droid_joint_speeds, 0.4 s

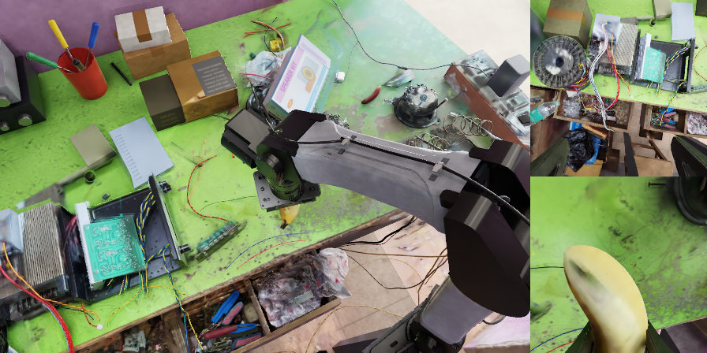R joints 16 102 73 -58 12 38, 328 -171 68, 11 -18 -98, -38 -92 12, 40. L joints 12 76 99 -83 6 12, 277 271 314, 51 0 -86, -2 -100 -1, 92. Camera 120 22 701, 37 -25 -89, -56 -83 0

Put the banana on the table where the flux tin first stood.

[0.02, 0.13, -0.30, 0.31, 0.01, -0.02, 0.61, 0.00, 0.00, 0.00, 0.00, 0.00, 0.00, 0.00]
